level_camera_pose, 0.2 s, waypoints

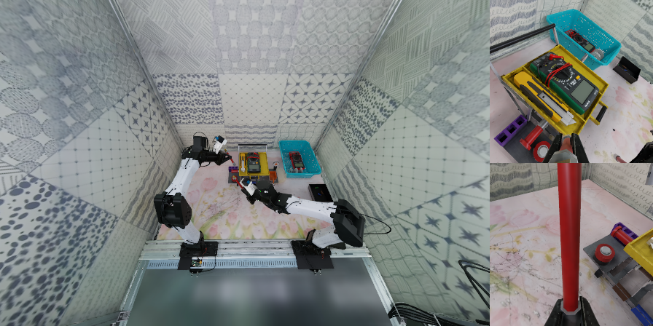R -6 709 379, -72 46 52, 55 -9 83, 14. L -92 596 532, 80 46 39, 56 -34 -76, 10. Camera 887, 0 77 63, 100 0 0
R498677345428546552555491583014 L477649383580546539556466424010

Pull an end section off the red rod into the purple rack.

R498678345428546552555492583000 L479662396579543543555477420000
